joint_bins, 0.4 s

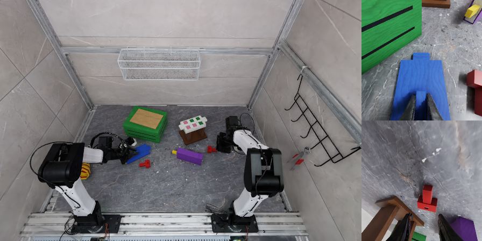R joints -1 96 62 -38 -12 99, 363 -278 68, 31 20 -93, -95 17 -28, 34. L joints 1 104 38 10 46 47, 353 190 21, 41 -72 -56, -87 -49 0, 12. Camera -138 -54 877, 65 -1 -76, -1 -100 1

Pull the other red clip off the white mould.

128 128 128 128 128 128 94 128 128 127 130 127 127 15
